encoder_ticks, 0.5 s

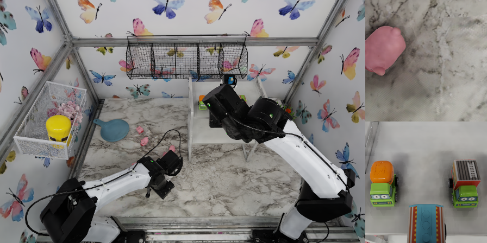R joints 56 98 127 -78 43 38, 307 -65 400, 82 0 -57, 0 -100 0, 25. L joints -46 79 46 -48 -6 -1, 189 147 64, 19 -3 -98, -68 -73 -11, 50. Camera -126 68 872, 63 -1 -77, -1 -100 1
2688,3164,3489,1159,2537,2481,25,1526,2948,2575,1505,1975,2037,50

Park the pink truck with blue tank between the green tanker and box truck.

2688,3162,3482,1161,2535,2479,21,1458,2891,2473,1598,1730,1750,50
